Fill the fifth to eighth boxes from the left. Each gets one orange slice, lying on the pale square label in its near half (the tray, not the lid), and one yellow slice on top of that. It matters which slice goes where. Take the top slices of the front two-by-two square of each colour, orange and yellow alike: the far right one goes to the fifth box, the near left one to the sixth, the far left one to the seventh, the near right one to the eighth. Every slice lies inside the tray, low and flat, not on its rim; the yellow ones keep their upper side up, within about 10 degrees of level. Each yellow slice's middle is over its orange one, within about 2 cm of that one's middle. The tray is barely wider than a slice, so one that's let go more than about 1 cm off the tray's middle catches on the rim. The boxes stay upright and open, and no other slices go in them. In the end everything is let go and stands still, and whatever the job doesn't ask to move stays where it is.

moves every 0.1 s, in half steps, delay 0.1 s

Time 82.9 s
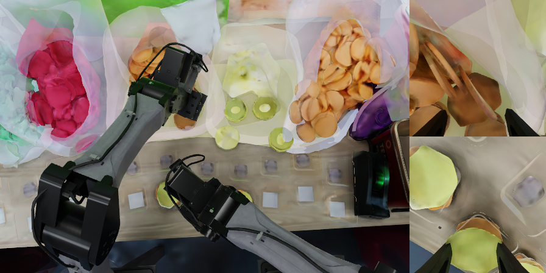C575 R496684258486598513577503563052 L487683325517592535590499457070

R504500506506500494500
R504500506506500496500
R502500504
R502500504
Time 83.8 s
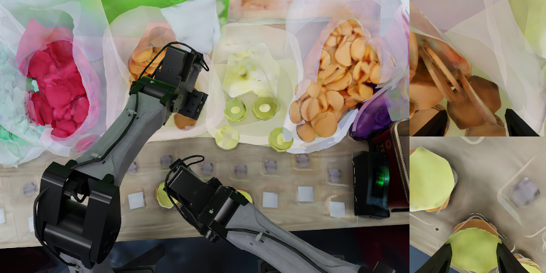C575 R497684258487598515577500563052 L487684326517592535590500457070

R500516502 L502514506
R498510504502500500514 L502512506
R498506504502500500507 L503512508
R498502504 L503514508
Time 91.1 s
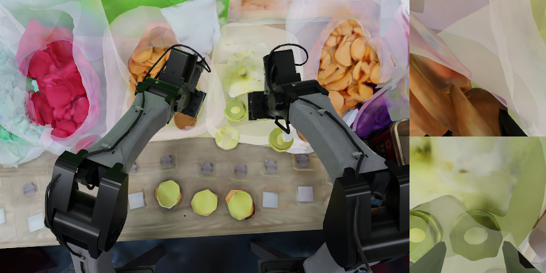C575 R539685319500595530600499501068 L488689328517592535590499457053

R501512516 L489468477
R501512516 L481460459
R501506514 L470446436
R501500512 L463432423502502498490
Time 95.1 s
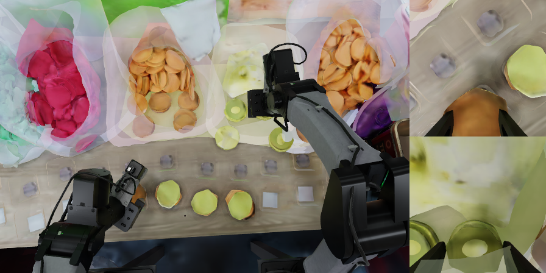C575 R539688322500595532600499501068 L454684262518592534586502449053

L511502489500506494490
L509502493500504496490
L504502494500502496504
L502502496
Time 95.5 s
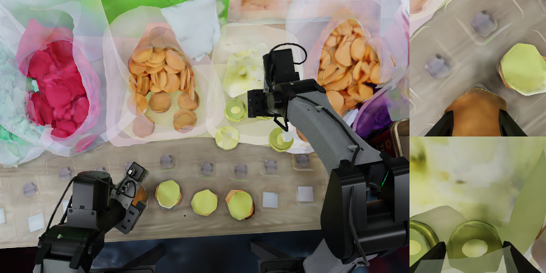C575 R539688322500595532600499501068 L455684261520592534585501447053

L502502496500502498490
hold
L500500500500500500504
hold
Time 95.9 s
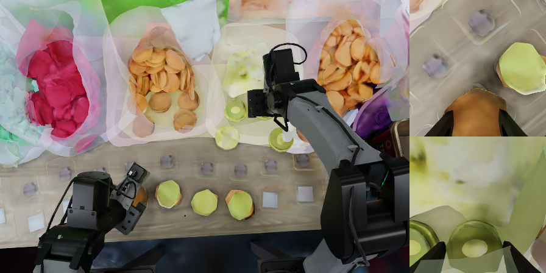C575 R539688322500595532600499501068 L455685261521592534584500446053

R500500500500500500478
R500500500500500500478 L500500500500500500490
R500500500500500500487
R500500500500500500494 L500500500500500498504
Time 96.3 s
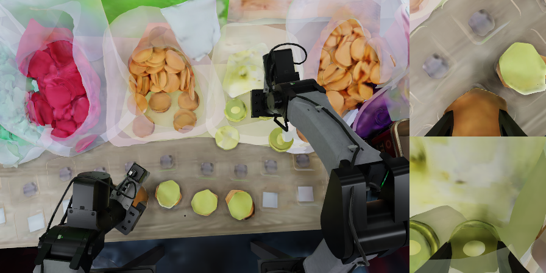C575 R539688322500595532600499501053 L455685261521592534584500446053

R500500500500500500494
R500500500500500500494
R500500500500500500504 L500506500500500500490
L500514500
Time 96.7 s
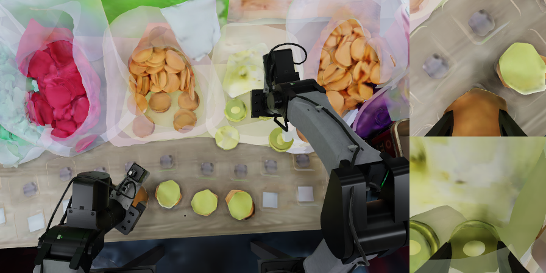C575 R539688322500595532600499501053 L455685261522592534584500446053

L500516500500500500504
L500516500
R500478500 L500512502500500500514
R500454500 L500510502498500500506
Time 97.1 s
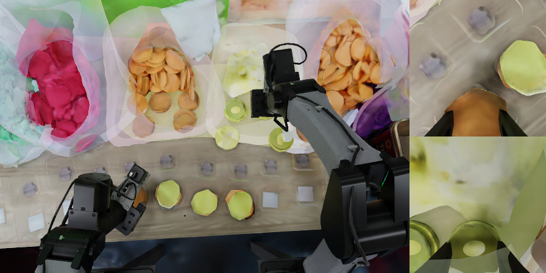C575 R539687322500595532600500501053 L455686261522591534584501446055

R481436483500492500500 L500508500
R467430460496484500500 L500508500
R463436447494482500500 L500506500
R446442438494478500500 L500492498
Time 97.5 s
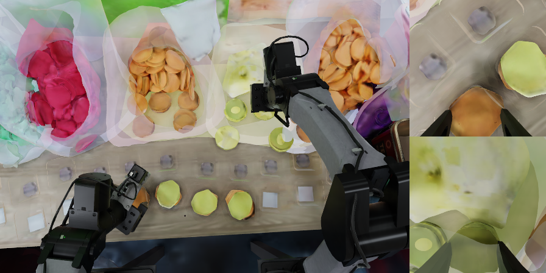C575 R538682323500594533600499503053 L455687261522591535584501446059

R432450433496476502500 L500478498
R423462425496474502500 L500466498
R444472432496480502500 L500464500
R449486424494480500500 L498454500498490500500
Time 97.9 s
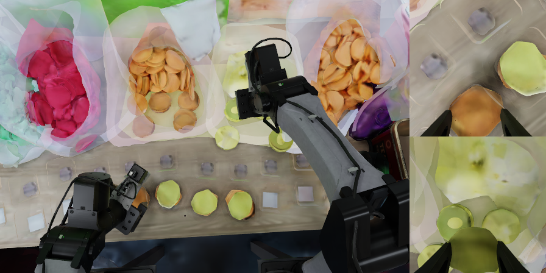C575 R529676319496594534599499513053 L455686261522591534584500446059

R447494420492480499500 L494450498494480500500
R437496414492476499500 L490440497492472499500
R449492426494480500500 L488452497492474501500
R451490429494482500500 L476458494490470503504
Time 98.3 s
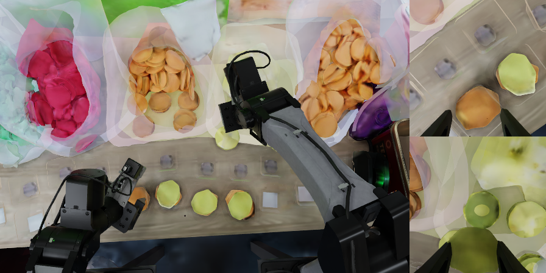C575 R519676312493594533597499524053 L455679263522590537586499450059

R451490429496482500500 L466462494488468505500
R441492420494480500500 L458454499490462505500
R455492427494484500500 L462464502492468505500
R456490431496486500500 L456472501490468505500
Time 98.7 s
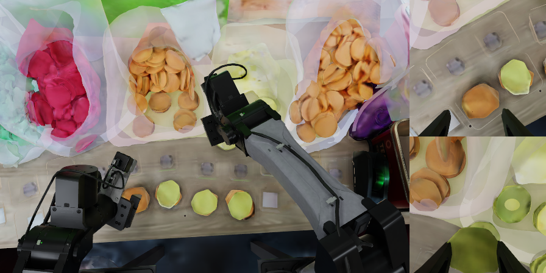C575 R507676303489594531593499537053 L453671264519591538592497461063

R457492429496486500500 L450476501488466505500
R447492420496482500500 L441470506488462505500
R458492431496486500500 L456474505490470505500
R460492433496486500500 L454478503488470505505
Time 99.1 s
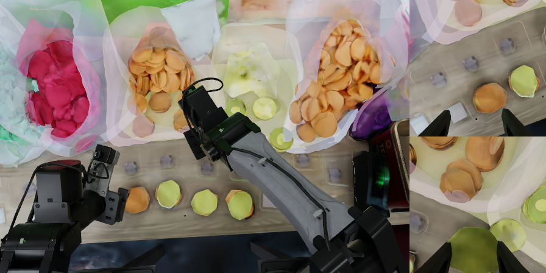C575 R499676297486594530589499545053 L448667265514591538596496473063

R460490433496486500500 L450480503488468505505
R449490426496484500500 L439478506488462505500
R460490435496486500500 L454482503490470505500
R460490439496488498500 L454482503488470505500
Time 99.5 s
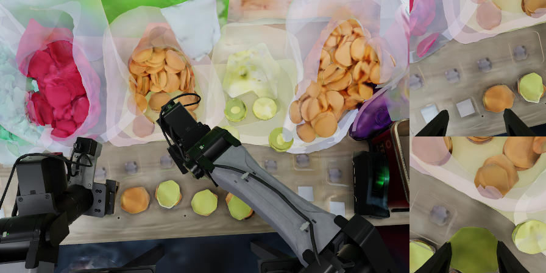C575 R488676288482594528583499556053 L441664268509592538599496487067

R458490441496488498500 L450482505488468505500
R446490436496484498500 L439478510488464505500
R458494443496486498500 L452484505490470505500
R460504443494486496500 L452484503488470505500
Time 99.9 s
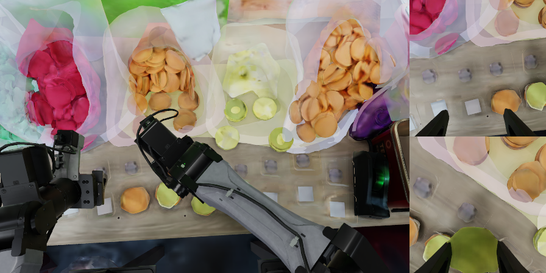C575 R478674281478594527577500564053 L434661270504593537600495500067

R460508443492486493500 L450482501488468505505
R446508436492484493500 L439478506488464505505
R460506443494486494500 L452482503490470505500
R462508441494486494500 L450484501488468503500
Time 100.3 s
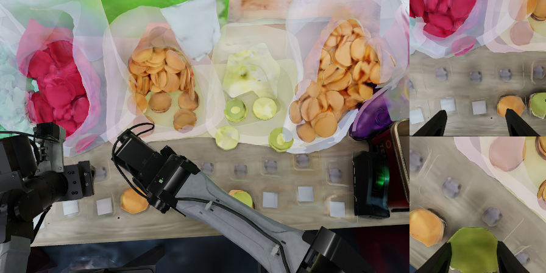C575 R470674276475594525572500570053 L429659272500594535599496511071

R462510443494486494500 L448482501486466503500
R452512441494484494500 L440480504486462503500
R460512441495486492500 L448482503488466505500
R475522452495488492500 L454486499488472503500
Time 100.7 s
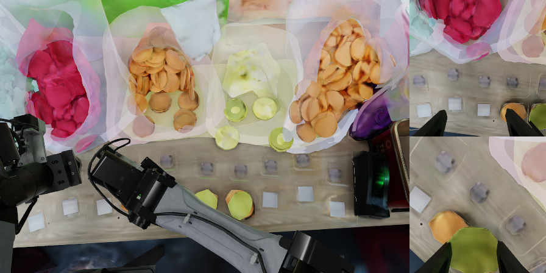C575 R459674268472593523563500577053 L421655275496594533597496526071

R490532463495492492500 L458488495488476503500
R496536470495494492500 L458490495488480503500
R494534474494494494500 L464492494488482503500
R492528475496494496500 L470494494488486503500
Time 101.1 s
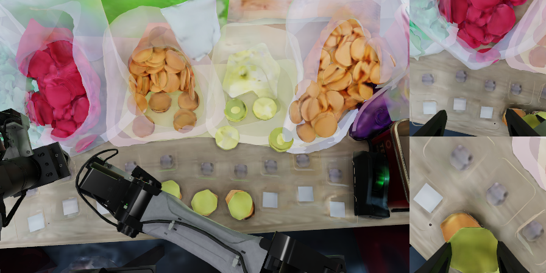C575 R456678264474594520560499580053 L416653277493595532594496534071

R489522477498494500500 L474494492490486503500
R487518479498494500500 L474494492490486505500
R487520479498494500500 L474494492490486505500
R491524477498494500500 L474494494490488503500
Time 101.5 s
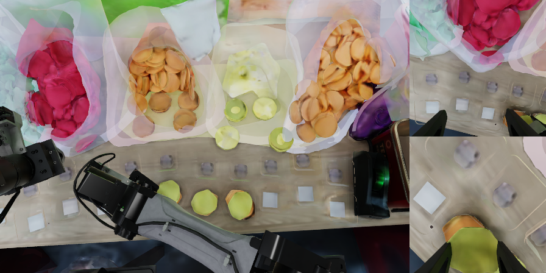C575 R455680263474595520559499581053 L414652277492595531593496536071

R491522479498494500500 L474496492490488503500
R493516482498494500500 L481498491490490503500
R499516482496494498500 L487500489490490503500
R503516482496496498500 L489500489490492503500
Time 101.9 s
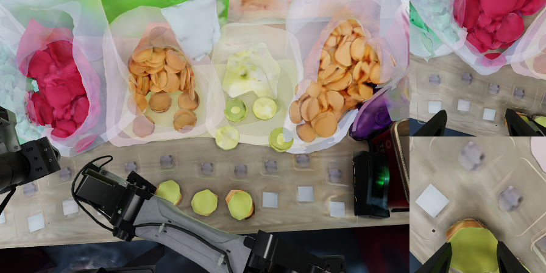C575 R453682262473594520557499582053 L412652278491595531592496538071

R503512482 L487500489490492503500
R503510482 L487500491490492503500
R503512482 L489500491490492503500
R505512482 L489500491490492503500
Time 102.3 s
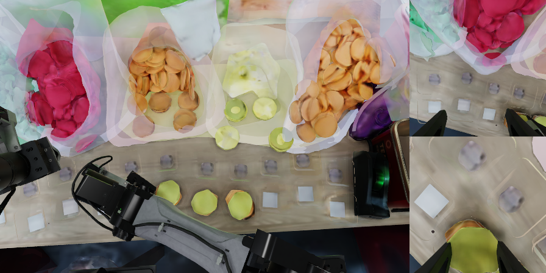C575 R453682262473594520557499582053 L412652278492595531592496538072

R505512482 L489500489490492503500
R507512484 L489500489490492503500
R507512484 L487500491490492503500
R507512484 L487498491490492503500
R507512484 L487498491490492503500
R507512484 L489500489492492503500
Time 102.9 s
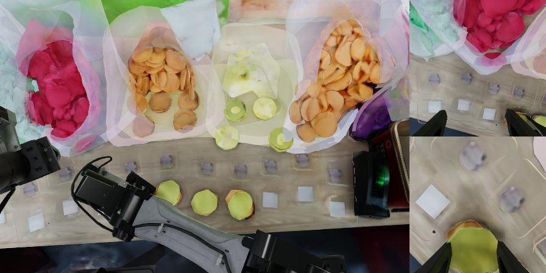C575 R452682262473594520557499582053 L412652278492595530592496538072

R507512484 L489500489490492503500
R507510486 L489500489490492503500
R505506490498498498490 L489500489490492503500
R500502494498498500504 L489500489492492503500
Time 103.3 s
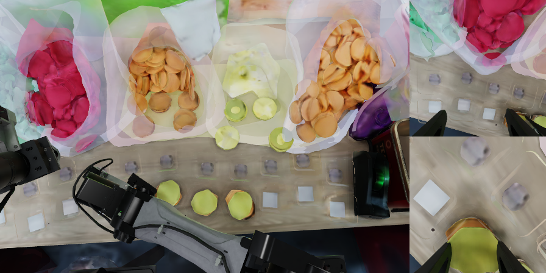C575 R453684261474595519556499583053 L412651278492595530592496538072

R500500496 L489500489492492503500
R500500496 L489502491492492503500
R500500496498500500490 L491502491492494503500
R500500496 L490500493494494504500
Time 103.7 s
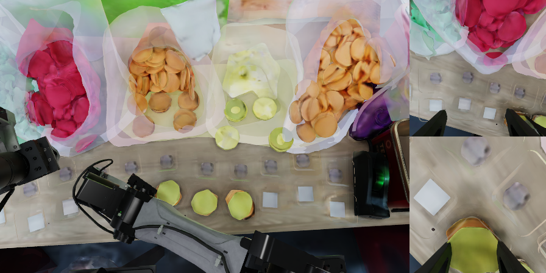C575 R453684260474595519556499583053 L412651277491595529592497539072

R500500496498500500504 L490500493494494504500
R500500496 L492500493494494504500
L492500493494494504500
R500500496498500500490 L492500493494494502500
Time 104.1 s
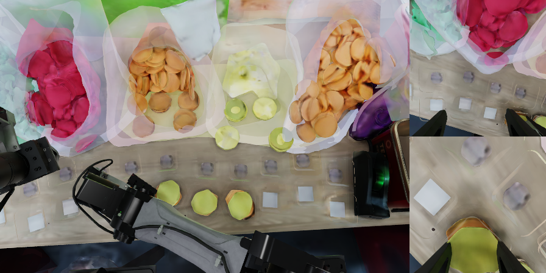C575 R453684260474595519556499583053 L412652277491595529592497540072

R498506496498500500504 L492500493494494502500
R498514494 L492500493494496502500
R498516496 L492500495494496502500
R498520498500500500490 L492500495494496502500
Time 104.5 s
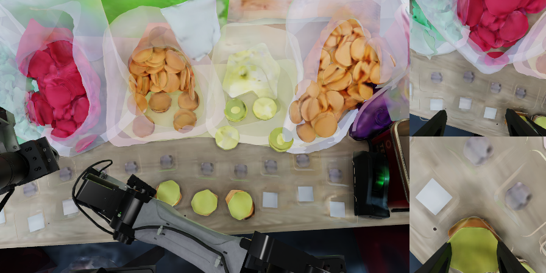C575 R453684260474595518556499583053 L412652277490595529592497540072

R500518500500500500514 L492500493494496502500
R498514500500500500507 L492500493494496502500
R498508502 L494500494494496502500
R498508502 L494500494496496502500
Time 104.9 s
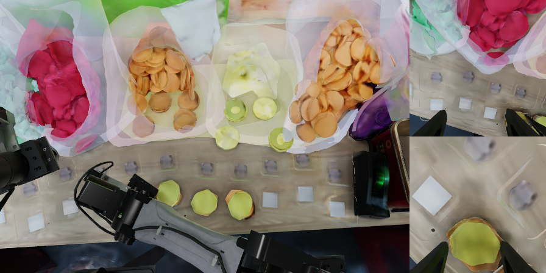C575 R453686259474595518556499583061 L411652277490595528592497540072

R498484502 L492500493496496502500
R498462502 L494500494496496502500
R508428505500508500500 L494500494496496502500
R518396507500516500500 L494500494496496502500
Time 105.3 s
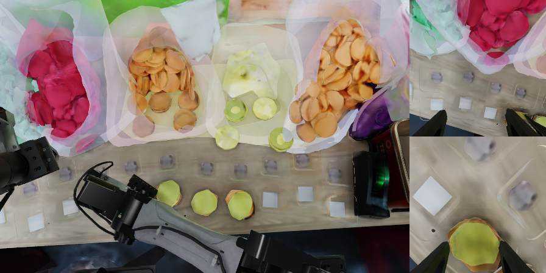C575 R453686259474595518556499583060 L411652277490595528592497540072

R557384518500524500500 L494500494496496502500
R592376526500530500500 L494500494496496502500
R612394531502530500505 L494500494496496502500
R622426536500532496505 L494498496496496502500
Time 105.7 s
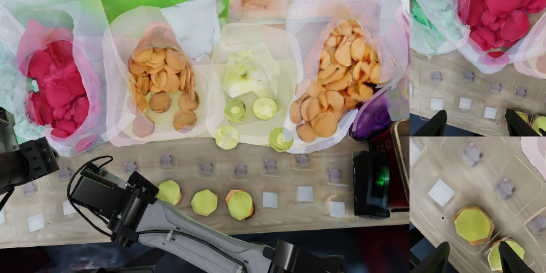C575 R455674260474595519560501580060 L411652277490595528592497540072

R622460530499528492500 L496498498
R617474526499526490500
R615470526501524492500
R610460527502524496500
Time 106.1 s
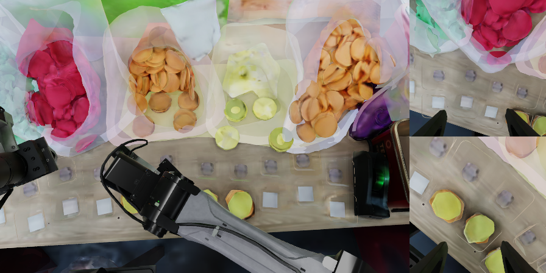C575 R470666265476595521570501571064 L411651276489596527591499542072

R610456527502524496505
R608458527502524496505
R609464523502522494500
R611468519500520494500
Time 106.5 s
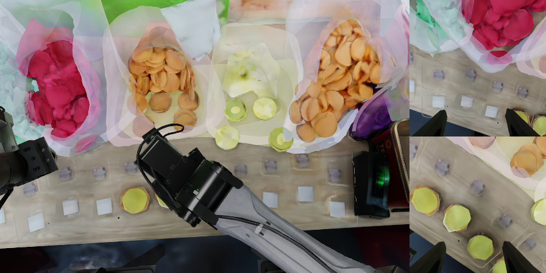C575 R484662271478594525578502562069 L411651276489596526591499542072

R611468517500518494500
R609468517500518494500
R607468513498518494500
R606470511498516494500
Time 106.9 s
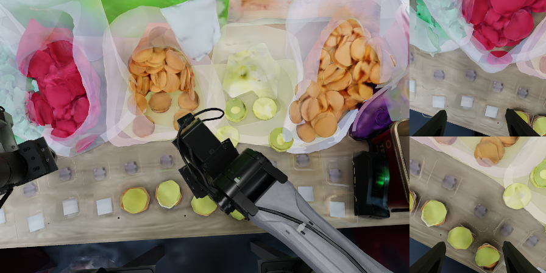C575 R499658276483595527585501552069 L411651276489596526591499542072

R604472507496516494500
R584478497496510496500
R572478495496506496500
R563480490496504498500
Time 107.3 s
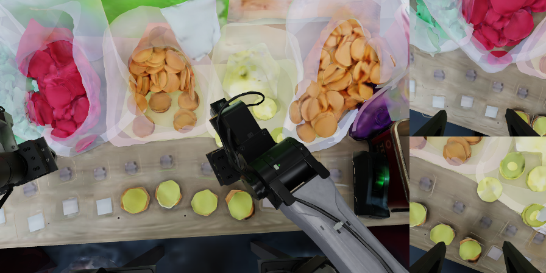C575 R513655281487594530591499542069 L411651276489596526591499542072

R559482492
R553480491498502498500
R543482489
R537482486498500498500
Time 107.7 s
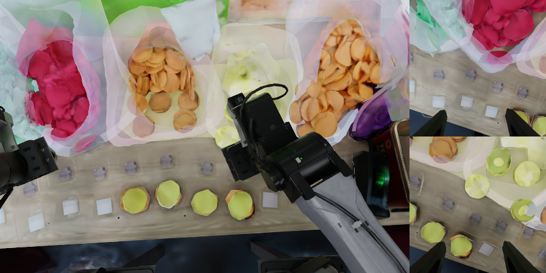C575 R520653283488595530592499540069 L411651276489596526591499542072

R533482486
R533480488498502500500
R531478488
R531478490500504500500
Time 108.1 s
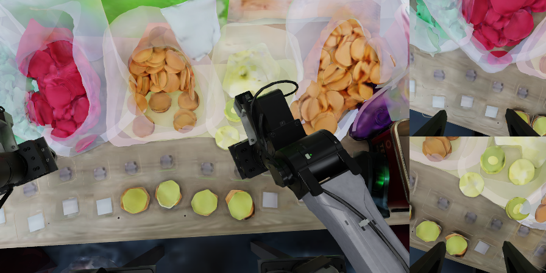C575 R524653284489595529592499539069 L411651276489596526591499542072

R525476490
R519476487
R515476487
R513476487
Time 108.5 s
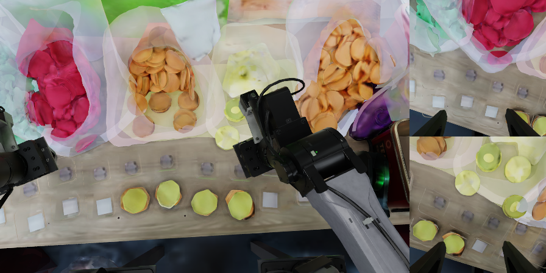C575 R526653284490595528593498538069 L411651276489596526591499542072

R513476487
R513476489
R511478491
R509484493
R506484494
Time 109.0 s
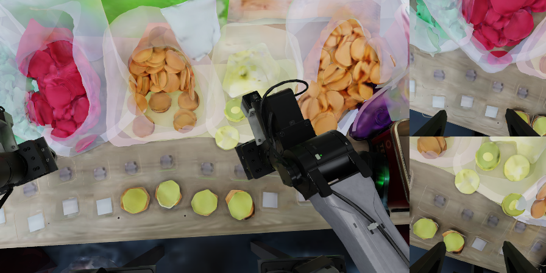C575 R527652283490595528593498538069 L411651276489596526591499542072

R506484494
R506484494
R506484494
R506484494
R506484494
R506484496
R504488500
R502492502
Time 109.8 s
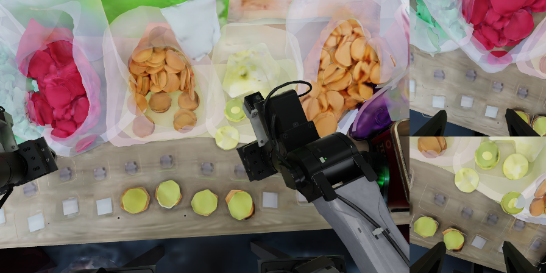C575 R528651282490595529593498537069 L411651276489596526591499542072

R500496502
R500496502
R500496502
R500496502
R500496502
R500496502
R500496502
R500496502
hold
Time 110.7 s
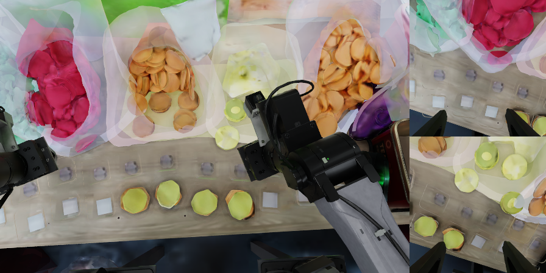C575 R528651282490595529593499537069 L411651276489596526591499542072

hold
hold
hold
hold
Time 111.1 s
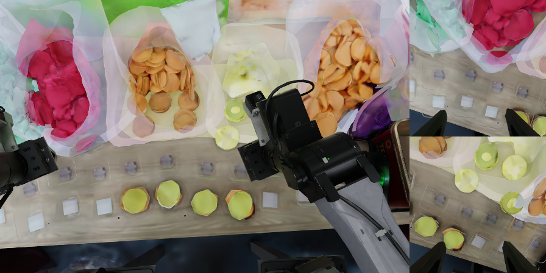C575 R528650282490595529593499537069 L411651276489596526591499542072

hold
hold
hold
hold
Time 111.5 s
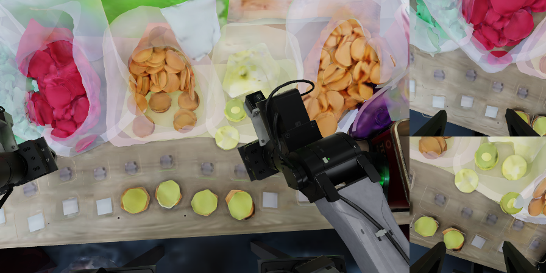C575 R528650282490595529593499537069 L411651276489596526591499542072

hold
hold
hold
hold
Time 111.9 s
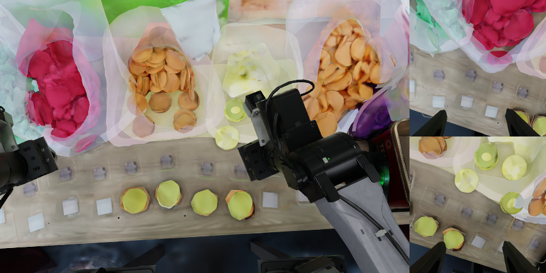C575 R528650282490595529593499537069 L411651276489596526591499542072

done
